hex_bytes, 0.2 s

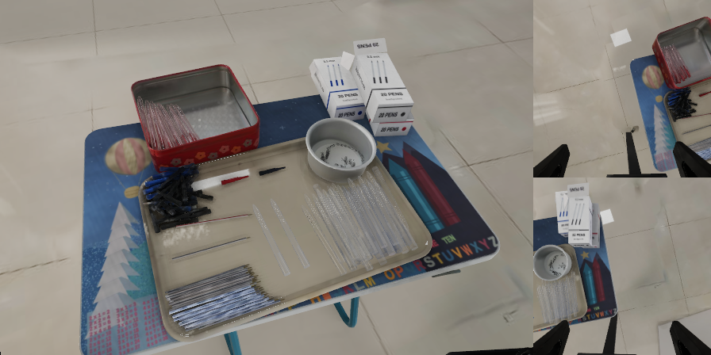R 373 187 370, -4 88 48, 100 0 8, 95. L -333 193 327, -3 89 46, 100 1 5, 95. Camera 497, 2 78 63, 100 -3 0

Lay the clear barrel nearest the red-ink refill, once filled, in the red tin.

7C678083F7F87BE7EA1057D58518377B680D88C12D
